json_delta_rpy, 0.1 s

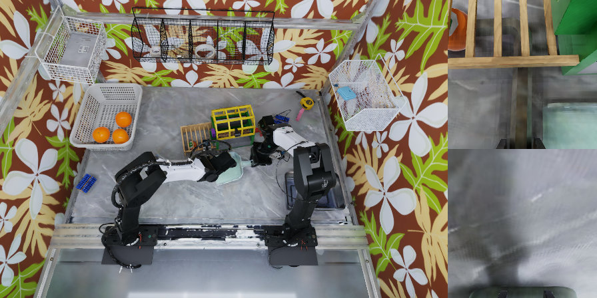R 304 -172 36, -6 34 -94, -99 -15 1, 24. L 308 19 31, 65 9 -76, 14 -99 0, 16. Camera -161 -26 981, 49 -2 -87, 0 -100 2

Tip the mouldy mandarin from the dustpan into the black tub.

{"right": {"grip": 0.00}, "left": {"position": {"x": 9.1, "y": 1.2, "z": -0.1}, "rotation": {"roll": 0.0, "pitch": 0.1, "yaw": 0.2}, "grip": 0.00}}
